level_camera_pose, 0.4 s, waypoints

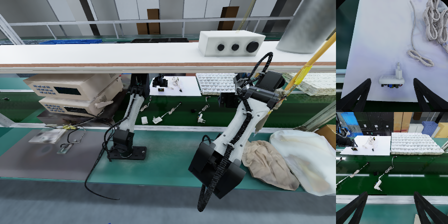R 303 324 431, 3 53 85, 100 0 -4, 94. L -76 506 883, 3 82 57, 100 0 -5, 88. Camera 559, -1 69 73, 100 2 0
R576581358503553585600500496094 L481626471503582557600500495088

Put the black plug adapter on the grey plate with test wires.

L483623467503587550598507482082
